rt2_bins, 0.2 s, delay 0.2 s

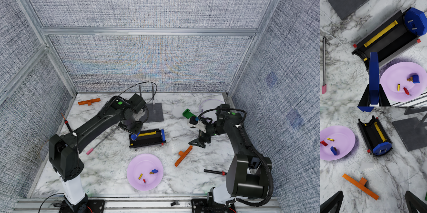R 292 -218 175, 18 72 -67, 98 -22 3, 95. L 313 72 177, 18 -8 -98, -45 -89 -2, 12. Camera -126 -51 887, 65 -1 -76, -1 -100 1

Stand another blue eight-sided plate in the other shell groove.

0 128 128 128 128 129 127 0 135 135 121 130 136 162 255
